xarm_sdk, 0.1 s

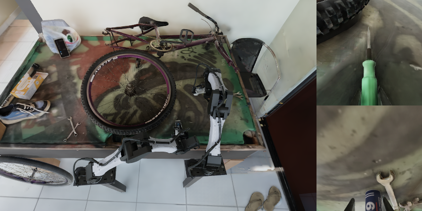R 448 -423 57, -7 -23 -97, 95 -32 1, 32. L 250 -186 15, 87 -8 -49, 0 -99 16, 20. Camera -171 -30 978, 54 -3 -84, -7 -100 -1
right.set_servo_cartesian([448.4, -423.1, 57.1, 179.4, 13.7, 71.0])
right.set_gripper_position(292)
left.set_servo_cartesian([250.0, -186.1, 15.4, 161.6, -58.7, 15.7])
left.set_gripper_position(181)

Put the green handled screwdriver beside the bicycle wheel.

right.set_servo_cartesian([459.3, -442.1, 54.9, 180.4, 21.9, 78.0])
left.set_servo_cartesian([249.0, -185.0, 11.5, 163.0, -58.4, 14.3])
left.set_gripper_position(0)
